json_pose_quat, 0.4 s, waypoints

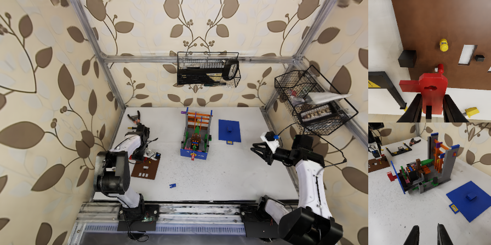R 245 -261 242, 57 70 -43, 78 -63 -1, 20. L 283 343 54, 7 23 -97, -99 13 -4, 27. Camera -127 70 889, 63 1 -78, 1 -100 -1
{"right": {"position": [0.245, -0.261, 0.242], "rotation": [0.232, -0.764, -0.363, -0.481], "gripper": 0.020}, "left": {"position": [0.283, 0.343, 0.054], "rotation": [0.102, -0.658, 0.743, 0.063], "gripper": 0.027}}

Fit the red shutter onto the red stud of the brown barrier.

{"right": {"position": [0.244, -0.261, 0.242], "rotation": [0.232, -0.763, -0.363, -0.481], "gripper": 0.021}, "left": {"position": [0.275, 0.344, 0.044], "rotation": [0.091, -0.656, 0.745, 0.085], "gripper": 0.000}}
